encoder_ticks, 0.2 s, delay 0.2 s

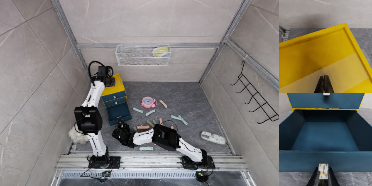R joints 76 143 91 20 52 26, 271 225 34, 89 31 -33, 33 -94 1, 14. L joints 1 107 103 -43 1 1, 516 305 239, 67 0 -74, -1 -100 0, 0. Camera -135 70 875, 65 1 -76, 0 -100 -1
2915,3670,3079,2271,2638,2342,14,2055,3268,3221,1554,2054,2057,0

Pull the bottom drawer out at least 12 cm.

2923,3653,3072,2243,2648,2353,0,2055,3277,3222,1531,2054,2057,0
